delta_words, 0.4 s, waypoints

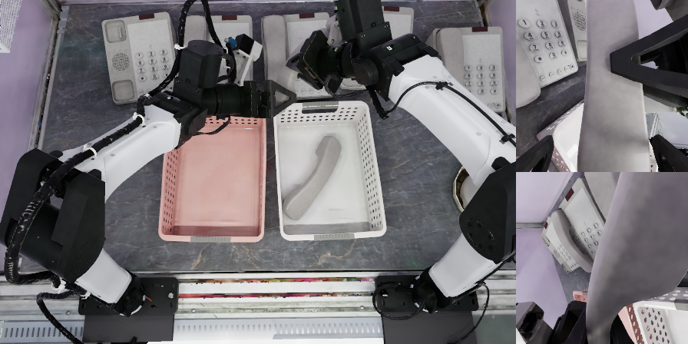R 61 617 412, -60 70 39, 64 71 -29, 19. L 28 644 358, 85 45 28, 53 -74 -41, 91. Camera 796, -1 95 30, 100 1 0

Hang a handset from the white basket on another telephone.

R right 0 close 19 L right 2 up 6 away 2 tipaway 1 open 1
